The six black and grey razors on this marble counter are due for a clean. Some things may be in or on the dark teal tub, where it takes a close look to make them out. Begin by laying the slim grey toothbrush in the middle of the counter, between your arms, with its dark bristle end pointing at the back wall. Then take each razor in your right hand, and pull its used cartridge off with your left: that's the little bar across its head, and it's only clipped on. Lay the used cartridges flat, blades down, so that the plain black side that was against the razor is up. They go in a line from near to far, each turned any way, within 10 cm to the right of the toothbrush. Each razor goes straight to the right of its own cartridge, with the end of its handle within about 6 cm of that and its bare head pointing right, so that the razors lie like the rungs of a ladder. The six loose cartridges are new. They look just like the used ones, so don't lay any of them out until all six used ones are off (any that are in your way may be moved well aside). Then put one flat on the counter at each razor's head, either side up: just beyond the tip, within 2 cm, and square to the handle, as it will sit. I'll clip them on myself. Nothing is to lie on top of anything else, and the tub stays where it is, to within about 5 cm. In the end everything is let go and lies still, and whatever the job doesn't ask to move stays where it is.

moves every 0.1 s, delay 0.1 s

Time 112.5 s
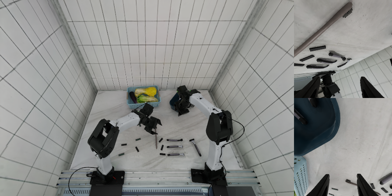C549 R560697384486598514536518408046 L523698350567574498547458578062

R523501532504484486500 L503462513512502477500
R525503533504483485500 L502463511512503478500
R523504530503485486500 L502467508511503481500
R525506531503484485500 L503470507510503484500
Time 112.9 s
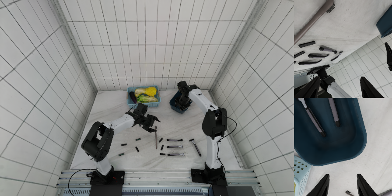C549 R566696397496598519552518417046 L521692353580560505537445575062

R525507528502485485500 L505473506509503487500
R524507527502485485500 L504476505508503489500
R519507519501489489500 L504479504507502491500
R517507515500490490500 L503482503506502492500
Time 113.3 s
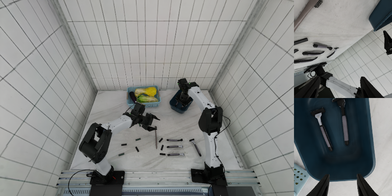C549 R571697405504597522563515424046 L521689354583555506534440572062

R516507514500492491500 L504484502505502493500
R515506515501492491500 L504485502505502494500
R514507513500493492500 L504486502505502494500
R513507511500494493500 L503486502505502494500
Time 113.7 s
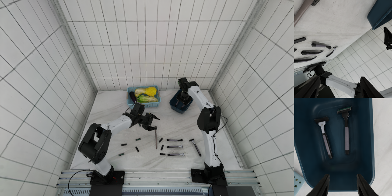C549 R575698409510597524571510430046 L521688354584553506533439572062

R511506510500496494500 L503488502504501495500
R511506509500496494500 L502491502503501497500
R511506510500496495500 L502496501
R511507511501496495500
